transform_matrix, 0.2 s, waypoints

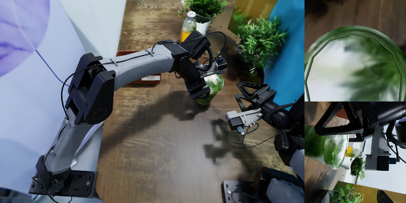R 278 -253 175, 80 56 -18, 6 23 97, 59. L 350 -157 97, 13 -56 -82, -98 -20 -1, 91. Camera -70 -8 644, 53 6 -84, 6 -100 -3
right matrix: -0.591 0.060 0.804 0.278 0.792 0.231 0.565 -0.253 -0.152 0.971 -0.184 0.175; gripper: 0.059
left matrix: 0.161 -0.979 0.125 0.350 -0.803 -0.204 -0.560 -0.157 0.574 -0.010 -0.819 0.097; gripper: 0.091

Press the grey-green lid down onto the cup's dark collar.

right matrix: -0.591 0.059 0.804 0.278 0.792 0.231 0.565 -0.253 -0.153 0.971 -0.184 0.174; gripper: 0.060
left matrix: 0.140 -0.978 0.157 0.354 -0.774 -0.207 -0.598 -0.157 0.617 -0.038 -0.786 0.143; gripper: 0.092
